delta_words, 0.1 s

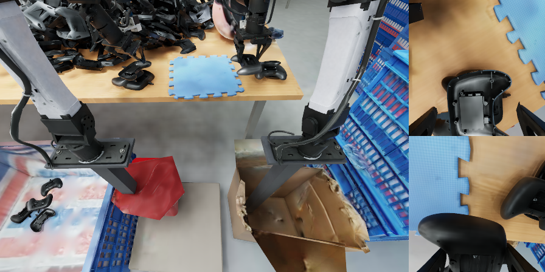R 163 317 584, 3 100 -3, 98 -2 21, 65. L -267 333 609, 27 92 27, 88 -12 -47, 92. Camera 418, 1 81 59, 100 -1 0

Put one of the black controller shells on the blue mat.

R left 39 up 11 near 5 tipaway 1 ccw 31 tipleft 2 close 6 L right 0
